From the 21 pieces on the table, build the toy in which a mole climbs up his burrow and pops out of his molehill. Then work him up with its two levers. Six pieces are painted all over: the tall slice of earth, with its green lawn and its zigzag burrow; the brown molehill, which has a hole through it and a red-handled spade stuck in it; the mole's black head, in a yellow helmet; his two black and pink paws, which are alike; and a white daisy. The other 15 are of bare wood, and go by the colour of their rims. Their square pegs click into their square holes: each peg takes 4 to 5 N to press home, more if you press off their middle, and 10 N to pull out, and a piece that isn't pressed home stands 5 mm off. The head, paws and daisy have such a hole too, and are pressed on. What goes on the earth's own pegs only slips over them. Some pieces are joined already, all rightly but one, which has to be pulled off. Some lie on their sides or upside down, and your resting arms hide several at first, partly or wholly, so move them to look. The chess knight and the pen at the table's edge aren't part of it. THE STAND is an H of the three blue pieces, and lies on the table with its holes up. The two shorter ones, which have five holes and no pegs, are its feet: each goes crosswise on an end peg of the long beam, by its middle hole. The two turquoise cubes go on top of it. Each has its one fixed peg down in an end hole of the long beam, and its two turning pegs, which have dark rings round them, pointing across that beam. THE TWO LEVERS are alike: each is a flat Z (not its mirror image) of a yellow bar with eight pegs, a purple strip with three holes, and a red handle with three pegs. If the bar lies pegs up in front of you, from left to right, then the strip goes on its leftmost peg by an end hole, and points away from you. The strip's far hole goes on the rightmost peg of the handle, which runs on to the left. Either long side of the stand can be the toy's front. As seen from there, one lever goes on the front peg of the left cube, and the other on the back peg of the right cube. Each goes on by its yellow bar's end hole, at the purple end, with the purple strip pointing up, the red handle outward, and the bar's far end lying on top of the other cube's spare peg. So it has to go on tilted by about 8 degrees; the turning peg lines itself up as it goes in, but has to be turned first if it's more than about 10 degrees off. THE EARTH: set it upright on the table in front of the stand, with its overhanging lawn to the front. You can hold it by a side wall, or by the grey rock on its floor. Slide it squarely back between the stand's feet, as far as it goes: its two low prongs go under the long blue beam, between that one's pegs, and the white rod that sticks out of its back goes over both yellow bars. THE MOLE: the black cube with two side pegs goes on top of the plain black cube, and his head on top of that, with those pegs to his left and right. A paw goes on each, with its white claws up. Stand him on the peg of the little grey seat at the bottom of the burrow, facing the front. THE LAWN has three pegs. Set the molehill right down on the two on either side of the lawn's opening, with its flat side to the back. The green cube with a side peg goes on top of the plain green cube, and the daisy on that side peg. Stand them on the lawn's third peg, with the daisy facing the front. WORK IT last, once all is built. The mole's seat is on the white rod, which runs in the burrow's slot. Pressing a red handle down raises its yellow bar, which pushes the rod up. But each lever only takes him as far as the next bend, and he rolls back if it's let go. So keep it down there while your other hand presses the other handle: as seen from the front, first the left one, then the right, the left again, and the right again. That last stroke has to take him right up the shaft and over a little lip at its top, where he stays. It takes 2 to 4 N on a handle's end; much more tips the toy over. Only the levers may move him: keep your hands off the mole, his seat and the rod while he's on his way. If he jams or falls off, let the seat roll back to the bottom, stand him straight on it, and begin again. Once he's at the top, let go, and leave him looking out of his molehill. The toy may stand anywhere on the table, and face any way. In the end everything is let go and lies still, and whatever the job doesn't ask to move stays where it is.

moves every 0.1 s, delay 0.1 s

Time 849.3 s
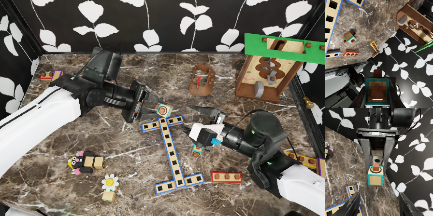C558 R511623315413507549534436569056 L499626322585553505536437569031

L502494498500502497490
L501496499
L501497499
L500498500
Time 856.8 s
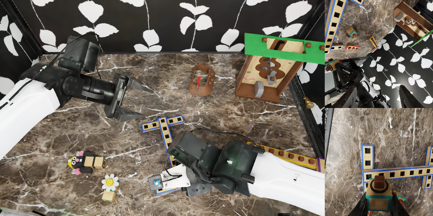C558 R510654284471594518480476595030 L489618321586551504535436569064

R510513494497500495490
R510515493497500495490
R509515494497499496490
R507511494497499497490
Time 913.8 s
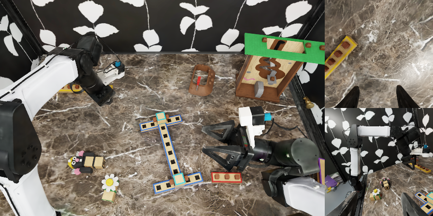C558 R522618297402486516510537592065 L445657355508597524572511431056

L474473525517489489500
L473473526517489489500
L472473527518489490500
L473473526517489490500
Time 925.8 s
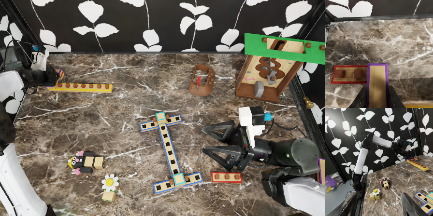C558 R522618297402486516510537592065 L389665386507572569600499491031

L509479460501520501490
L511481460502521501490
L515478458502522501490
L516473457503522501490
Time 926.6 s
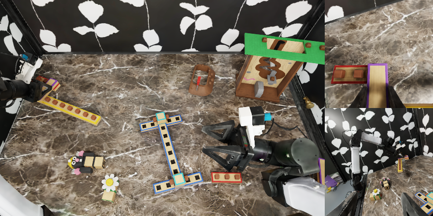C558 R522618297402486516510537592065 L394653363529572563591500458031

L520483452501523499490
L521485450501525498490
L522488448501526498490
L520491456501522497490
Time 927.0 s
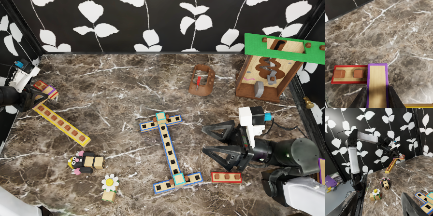C558 R522618297402486516510537592065 L396648350540573556581501441031

L520497456500524497490
L521502456501527497490
L519513458501529497490
L518523462500529496490
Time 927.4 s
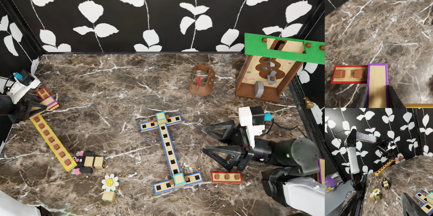C558 R522618297402486516510537592065 L399649340549573547566503425031

L516521473499522495490
L513524480499518494490
L511521484499514495490
L509522486499512495490
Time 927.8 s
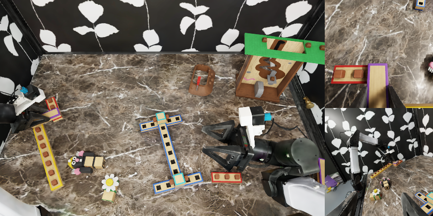C558 R522618297402486516510537592065 L401656334557574535549504413031

L508519487498509494490
L508517487497506494490
L508515488497503494490
L507513489497502494490
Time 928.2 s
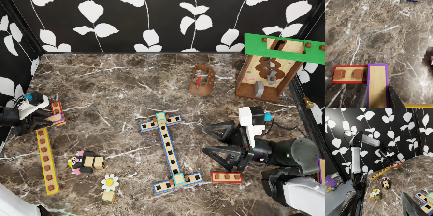C558 R522618297402486516510537592065 L402661333560573531541505409031

L506513491497501495490
L505512492498501495490
L505510491498501495490
L505510491497501495490
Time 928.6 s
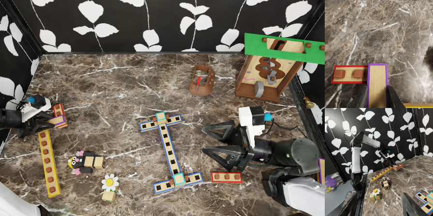C558 R522618297402486516510537592065 L402664333561573531540505409031

L505510491497501495490
L506509491497500495490
L506507490497500495490
L506505491497500495490
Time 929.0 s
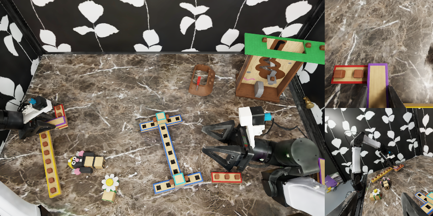C558 R522618297402486516510537592065 L402666333561573531540505408031

L505503491497500495490
L506503491497500495490
L506503491497500494490
L506503490496500494490
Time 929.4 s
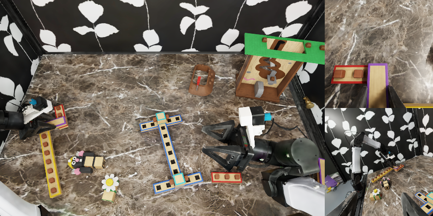C558 R522618297402486516510537592065 L402666333560573531540506408031

L506502490496500494490
L506502490496500494490
L506502490496500494490
L506502490496500494490
L506502490496500494490
L506502491496500494490
L506501493497500495490
L505499495499500496490
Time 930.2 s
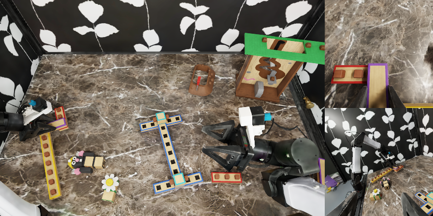C558 R522618297402486516510537592065 L402667332562573529540503408031

L505498497
L504498497
L504498498
L503498498
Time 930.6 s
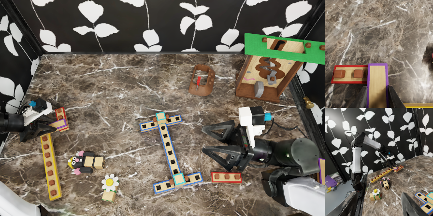C558 R522618297402486516510537592065 L403667331563572529540502408031

L503498498
L503498498
L503498498
L503498498
L503499498
L502499498
L501499499
hold
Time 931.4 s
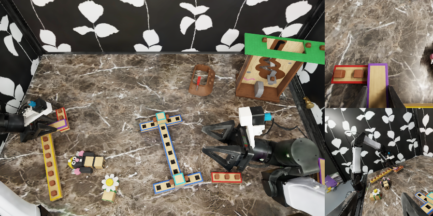C558 R522618297402486516510537592065 L403667331564571529540501408031

hold
L501504500
L500508500
L500510500
L499512502
L498512503
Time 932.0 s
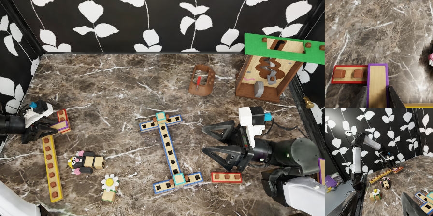C558 R522618297402486516510537592065 L404669330565571528540499408031

L497512504503500502490
L497509505503500502490
L496507505503500502490
L496506505503500502490
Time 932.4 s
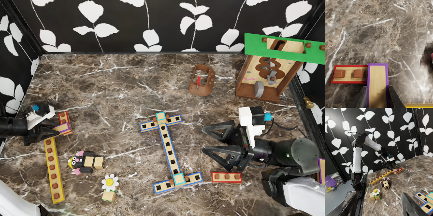C558 R522618297402486516510537592065 L404671329565571528540499408031

L497506504
L497505504
L498504504
L497503504
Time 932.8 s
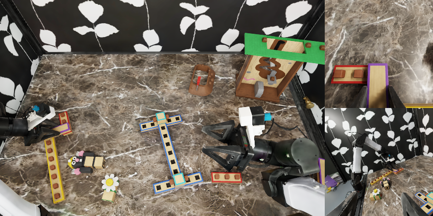C558 R522618297402486516510537592065 L404672330565571528540500408031

L498502504
L498502503
L498502503
L498502503
L498502503
L498502504
L498502503
L498502503
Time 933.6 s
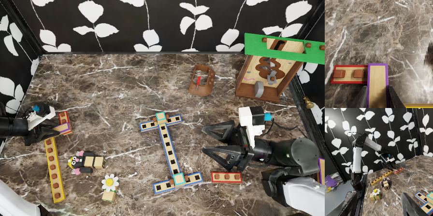C558 R522618297402486516510537592065 L404673330565571529540501408031

L499502502
L499502502
L498502502
L498502502
L498502502
L499502502
L498502502
L499502502
L499502502
L499501501500500501527
L499500500500500501527
L499500500500500501524
hold
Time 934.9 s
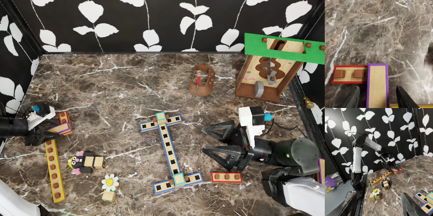C558 R522618297402486516510537592065 L404673330565570529540501409056

L495493498
L492485497
L487472494499500503500
L483460494499501506500
L488463495496502514500
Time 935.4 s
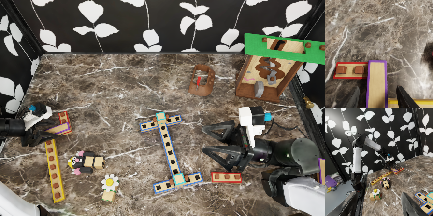C558 R522618297402486516510537592065 L402670329565570529542499409056

L494471495493502521500
L500483495489502525500
L502490497486500527500
L500494498485499528500
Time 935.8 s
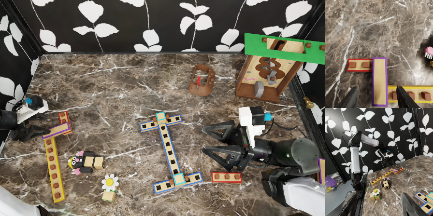C558 R522618297402486516510537592065 L401662329554580526540502408056

L495494499486497530500
L492492501488497531500
L490489503490497532500
L489487504491497533500
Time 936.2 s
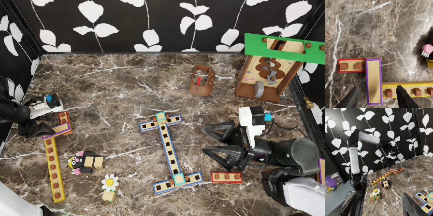C558 R522618297402486516510537592065 L404662328535593512538497407056

L489485503491497533500
L489484502491496533500
L489483502491496533500
L488483502491496533500
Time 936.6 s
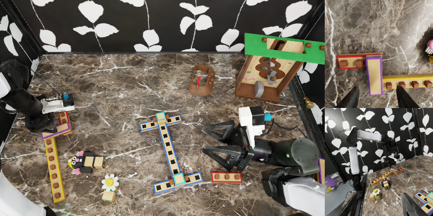C558 R522618297402486516510537592065 L406661329511599502537498407056

L488484502491496532500
L488488501490496531500
L489491500489496531500
L488495499492497526500
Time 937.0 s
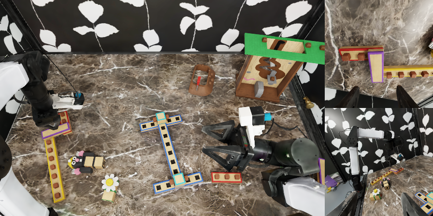C558 R522618297402486516510537592065 L406659330486599492538498408056

L487497499495498520500
L486499499498498516500
L487500500499499513500
L488503500499499511500
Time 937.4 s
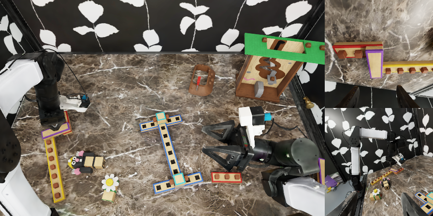C558 R522618297402486516510537592065 L406659330473595486539498408056

L489505500500499509500
L490505501500500508500
L492503503501500508500
L492500505502501507500
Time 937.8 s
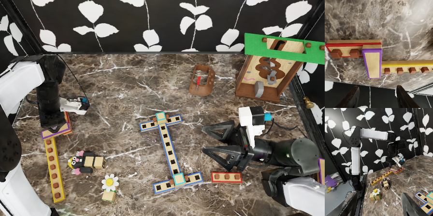C558 R522618297402486516510537592065 L405661328471594484540497408056

L492499505502501507500
L492499505502500507500
L493498505501501507500
L493498504501501507500
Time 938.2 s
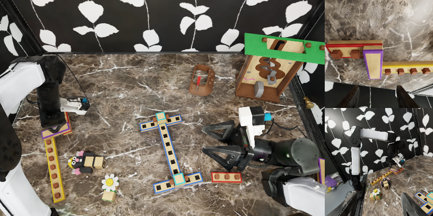C558 R522618297402486516510537592065 L405662329471594484540497409056

L493498504501501507500
L493498504501501507500
L493498504501501507500
L492498504501501507500
L492498504501500507500
L492498504501501507500
L493497504501501507500
L493497504502501507500
L493497504502501507500
L491504504501501507500
L489510504501501507500
L488518505501501507500
L487522505501501507500
L487517506501501507500
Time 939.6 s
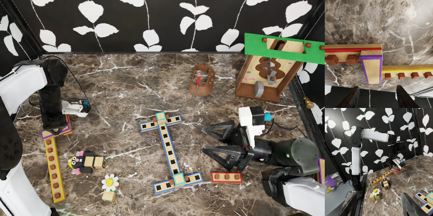C558 R522618297402486516510537592065 L405666328471594483540496409056

L486514507502501507500
L486511507503501507500
L487510506502501507500
L487508505502502507500
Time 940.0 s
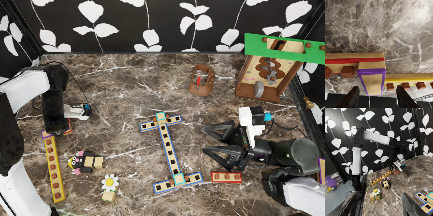C558 R522618297402486516510537592065 L404671328471594483541496409056

L488507506502502507500
L488507504501502507500
L487507504501501507500
L488507504501501507500
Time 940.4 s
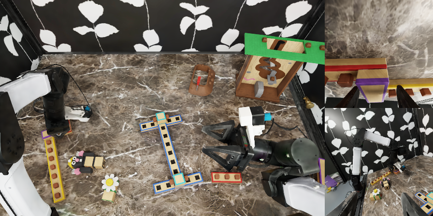C558 R522618297402486516510537592065 L403674329471594484540497409056

L488505503501501507500
L489502504501501507500
L489500504501501507500
L489499504501501507500
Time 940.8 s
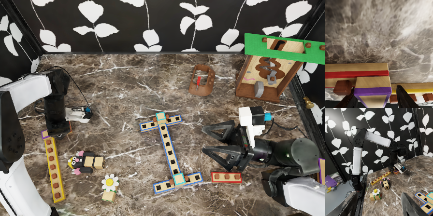C558 R522618297402486516510537592065 L403676329471594484541497409056

L489499503501501507500
L489499503501501507500
L489499503500501507500
L489498502500501507500
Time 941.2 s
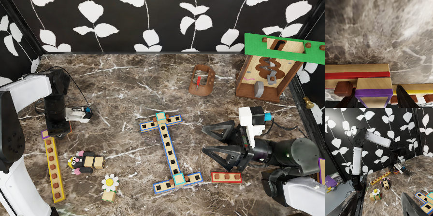C558 R522618297402486516510537592065 L403676329471594484541498409056

L489498503500501507500
L490497503501501507500
L490497503501501507500
L490497503501501507500
L490497503501501507500
L490497503501501507500
L491498502500501506500
L493498502500501504500
